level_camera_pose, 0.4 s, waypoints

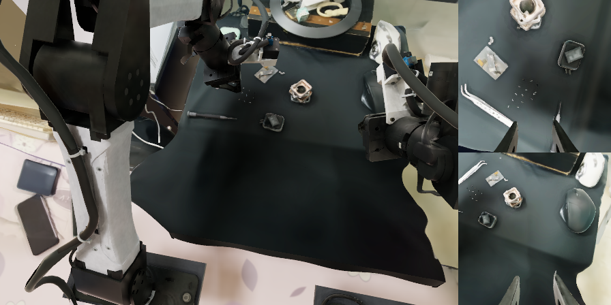R 198 515 228, -11 82 57, 99 4 14, 33. L -39 593 380, 31 95 -3, -1 -2 -100, 34. Camera 681, -8 94 34, 100 9 0
R549629307489582557599504514033 L490648345531595497499498400034

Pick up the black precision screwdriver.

R549629307489582557599504514034 L478652336522597498488500401034
